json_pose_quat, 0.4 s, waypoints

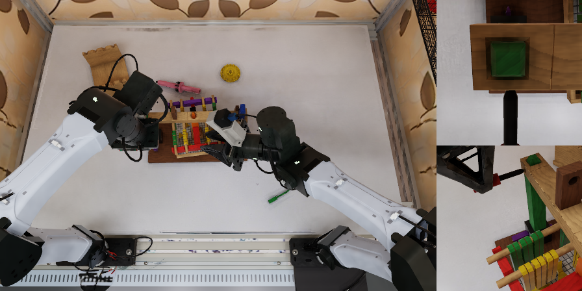R 246 7 192, 23 90 -37, 94 -30 -15, 35. L 260 165 165, 17 0 -99, 2 -100 0, 12. Camera 7 -18 856, 33 0 -94, 0 -100 0
{"right": {"position": [0.246, 0.007, 0.192], "rotation": [0.379, -0.694, -0.453, -0.412], "gripper": 0.035}, "left": {"position": [0.260, 0.165, 0.165], "rotation": [0.002, 0.996, 0.009, 0.087], "gripper": 0.012}}

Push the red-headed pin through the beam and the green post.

{"right": {"position": [0.246, 0.007, 0.193]}, "left": {"position": [0.265, 0.165, 0.165], "rotation": [0.002, 0.996, 0.012, 0.083], "gripper": 0.000}}
